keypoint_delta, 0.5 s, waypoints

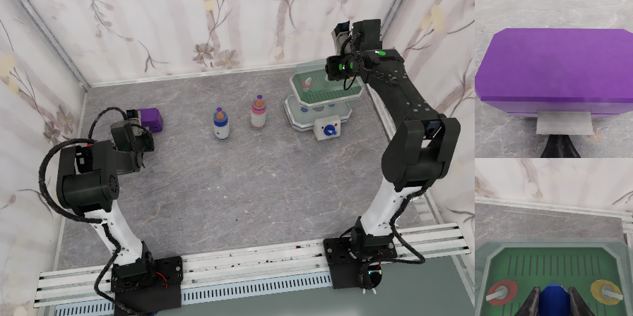R 279 647 654, -15 72 68, 97 -1 23, 28. L -357 846 545, -7 59 80, 100 1 9, 0. Camera 872, -2 89 47, 100 2 0

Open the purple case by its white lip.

R500410497512503500489504494 L502475503501495503501495503
